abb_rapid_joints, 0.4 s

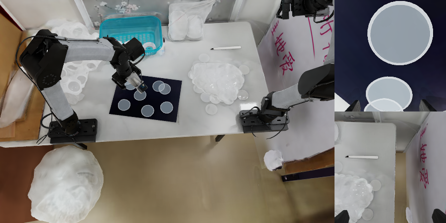R joints -12 75 97 -85 -7 -13, 268 -442 319, 47 2 -88, 3 -100 0, 95. L joints -50 103 61 -46 -1 86, 203 168 28, 4 -2 -100, -70 72 -4, 68. Camera -286 13 872, 37 -1 -93, -6 -100 -1
T_ROB_R: MoveAbsJ [-12.2,75.4,97.1,-84.6,-6.7,-12.5], vmax, fine, tool0;
T_ROB_R: g_MoveTo 94.6;
T_ROB_L: MoveAbsJ [-50.1,103.2,61.2,-45.7,-0.6,85.7], vmax, fine, tool0;
T_ROB_L: g_MoveTo 68.3;

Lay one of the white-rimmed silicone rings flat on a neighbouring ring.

T_ROB_L: MoveAbsJ [-49.8,105.0,62.5,-46.3,-0.3,85.9], vmax, fine, tool0;
T_ROB_L: g_MoveTo 68.5;
